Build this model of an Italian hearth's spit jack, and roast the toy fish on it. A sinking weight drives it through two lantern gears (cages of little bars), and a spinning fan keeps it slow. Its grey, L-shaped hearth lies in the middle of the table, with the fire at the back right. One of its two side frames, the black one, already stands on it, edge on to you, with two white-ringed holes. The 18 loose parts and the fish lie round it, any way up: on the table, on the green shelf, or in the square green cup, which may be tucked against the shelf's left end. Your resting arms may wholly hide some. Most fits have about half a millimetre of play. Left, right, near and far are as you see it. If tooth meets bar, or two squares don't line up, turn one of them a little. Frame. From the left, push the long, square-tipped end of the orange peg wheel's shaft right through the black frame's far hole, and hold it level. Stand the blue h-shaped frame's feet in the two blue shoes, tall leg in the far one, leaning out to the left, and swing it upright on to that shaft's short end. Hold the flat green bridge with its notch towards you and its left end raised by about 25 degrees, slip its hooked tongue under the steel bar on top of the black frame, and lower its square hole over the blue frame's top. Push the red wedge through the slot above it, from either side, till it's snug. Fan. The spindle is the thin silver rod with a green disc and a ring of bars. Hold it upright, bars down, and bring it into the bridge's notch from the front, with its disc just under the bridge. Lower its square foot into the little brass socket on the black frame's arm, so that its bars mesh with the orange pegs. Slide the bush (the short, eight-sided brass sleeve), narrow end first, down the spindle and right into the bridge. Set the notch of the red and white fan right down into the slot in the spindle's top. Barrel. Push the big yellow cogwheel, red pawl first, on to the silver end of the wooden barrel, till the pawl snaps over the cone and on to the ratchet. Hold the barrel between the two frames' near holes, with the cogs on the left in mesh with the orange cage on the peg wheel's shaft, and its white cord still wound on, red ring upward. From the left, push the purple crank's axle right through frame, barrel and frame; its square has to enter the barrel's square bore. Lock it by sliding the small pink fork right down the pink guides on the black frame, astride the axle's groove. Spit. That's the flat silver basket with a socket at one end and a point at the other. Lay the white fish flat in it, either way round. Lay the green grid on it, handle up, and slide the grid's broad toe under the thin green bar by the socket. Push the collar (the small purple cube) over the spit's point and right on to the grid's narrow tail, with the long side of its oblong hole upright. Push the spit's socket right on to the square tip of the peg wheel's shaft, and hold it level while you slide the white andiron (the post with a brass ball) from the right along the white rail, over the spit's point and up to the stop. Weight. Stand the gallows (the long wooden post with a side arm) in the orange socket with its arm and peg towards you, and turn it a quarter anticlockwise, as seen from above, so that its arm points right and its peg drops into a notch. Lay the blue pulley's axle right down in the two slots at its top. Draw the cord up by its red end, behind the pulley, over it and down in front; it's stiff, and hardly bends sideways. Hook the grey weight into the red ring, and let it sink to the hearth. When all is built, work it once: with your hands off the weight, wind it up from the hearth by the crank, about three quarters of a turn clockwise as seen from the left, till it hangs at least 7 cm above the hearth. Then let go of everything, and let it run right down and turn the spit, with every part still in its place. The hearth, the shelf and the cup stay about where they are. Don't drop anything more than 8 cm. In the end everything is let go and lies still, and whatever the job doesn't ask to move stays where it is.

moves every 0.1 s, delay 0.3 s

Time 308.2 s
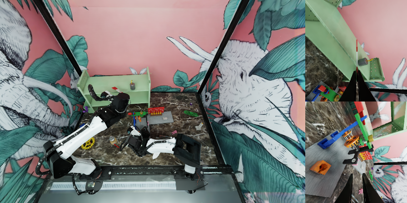C551 R491696345510539592545416531019 L454637374483532593554424536002

L527528489480514517499
L526528489481514517499
L525529489481514517499
L523531490481514517499
L522531491481514517499
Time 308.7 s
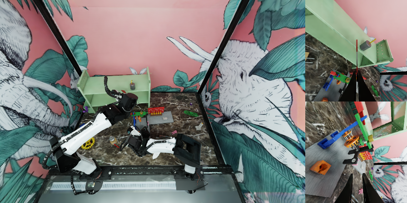C551 R491696345510539592545416531019 L465643371492548587571441539002

L521532491481514516499
L520532491481515516499
L518533492481515517499
L515532493482514516499
L510526494486511513499
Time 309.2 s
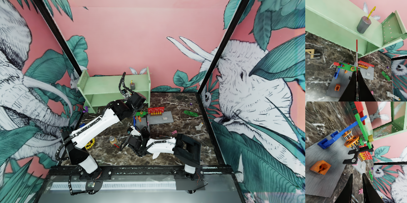C551 R491696345510539592545416531019 L475651368498565576586463534002

L506525495487510512499
L504523497488509511499
L505522499489508511499
L502520500491506509499
L500519500492505509499
